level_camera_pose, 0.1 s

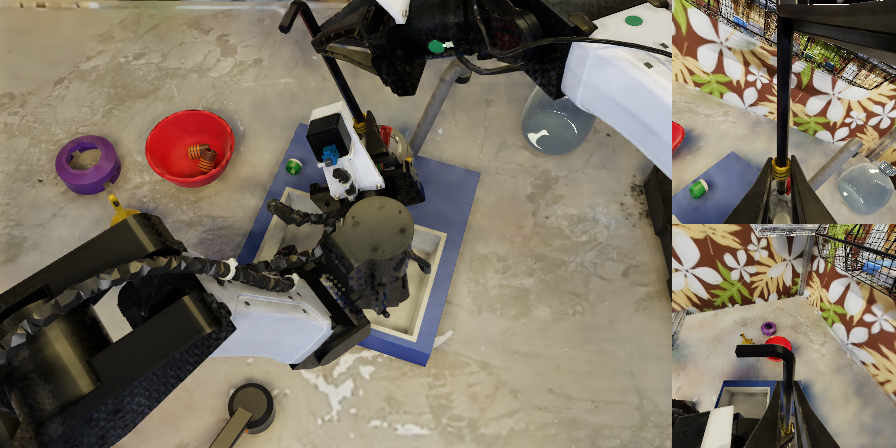R -5 440 431, -84 47 29, 32 -2 95, 11. L 29 551 417, -6 -2 100, 93 -37 5, 18. Camera 696, 0 88 48, 100 0 0
R499610358416547529532498595011 L507638354494498600593463505018

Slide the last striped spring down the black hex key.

R499612358416547528532499595000 L507638354494498600593463505016
